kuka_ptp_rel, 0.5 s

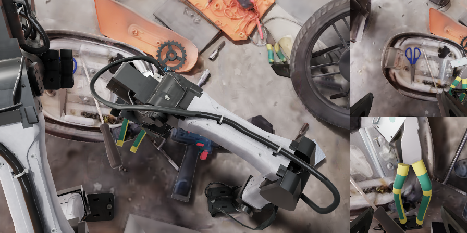R joints 55 104 93 -71 1 79, 210 75 146, 8 11 -99, -39 -91 -13, 92. L joints 13 77 99 -84 6 11, 276 277 308, 48 2 -88, 2 -100 -1, 92. Camera 48 154 884, 21 -22 -95, -5 -98 21

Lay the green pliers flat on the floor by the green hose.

R: PTP_REL {A1 -0.13, A2 3.80, A3 0.15, A4 -0.21, A5 -0.25, A6 -0.01}
